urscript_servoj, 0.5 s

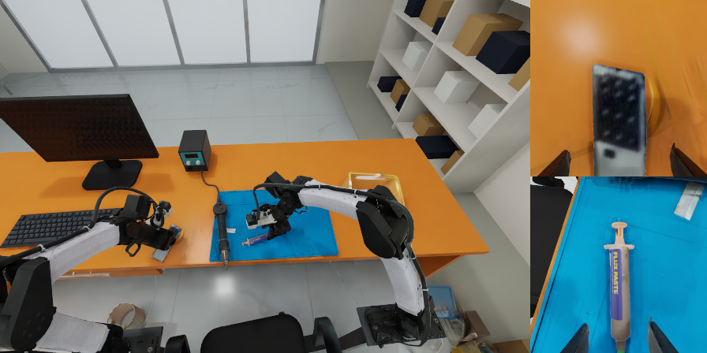R joints 41 127 97 -48 -25 -60, 307 -33 45, -13 46 -88, 97 25 -1, 43. L joints -10 90 48 -29 5 12, 317 330 43, 33 -13 -94, -38 -92 0, 73. Camera -78 -3 806, 64 -4 -76, -8 -100 -1
servoj([0.7173, 2.2190, 1.6998, -0.8303, -0.4428, -1.0461]) # right
rq_move(136) # right
servoj([-0.1819, 1.5646, 0.8396, -0.5015, 0.0827, 0.2035]) # left
rq_move(53) # left

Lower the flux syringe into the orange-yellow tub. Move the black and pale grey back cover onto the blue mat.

servoj([0.7377, 2.2674, 1.7303, -0.8119, -0.4506, -1.0353]) # right
rq_move(133) # right
servoj([-0.1778, 1.6127, 0.7665, -0.3687, 0.0874, 0.1967]) # left
rq_move(51) # left
